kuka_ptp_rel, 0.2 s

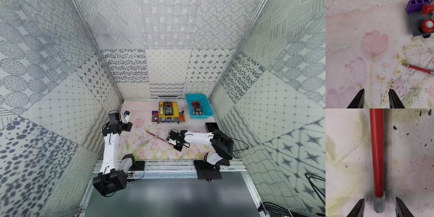R joints 59 93 51 -48 1 -4, 138 -85 21, 0 0 -100, 88 -48 0, 40. L joints 15 57 59 -55 15 22, 266 331 212, 60 -12 -79, -21 -98 -1, 34. Camera -113 57 887, 63 -1 -77, -1 -100 0

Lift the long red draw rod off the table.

R: PTP_REL {A1 0.04, A2 -0.02, A3 0.14, A4 -0.06, A5 0.00, A6 0.03}
R: GRIP(39.9)
L: GRIP(34.2)
